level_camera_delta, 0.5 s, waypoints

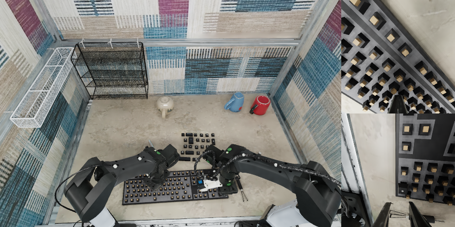R 204 841 259, 3 98 -17, -6 18 98, 26. L -71 870 298, -1 100 -3, 66 3 75, 0. Camera 899, -1 78 63, 100 2 0

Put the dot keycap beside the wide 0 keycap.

R495524501501501502501 L504516504502500499500
